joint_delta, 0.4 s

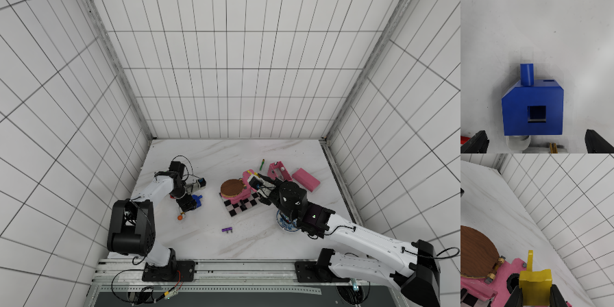R joints 54 61 44 0 22 -33, 268 -48 272, 83 49 -27, 54 -58 60, 25. L joints -3 89 54 -48 12 54, 281 254 57, 12 -22 -97, -85 -52 1, 87. Camera -119 57 882, 64 1 -76, 0 -100 0

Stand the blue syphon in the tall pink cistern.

R500500500500500500475 L489533471576500489501
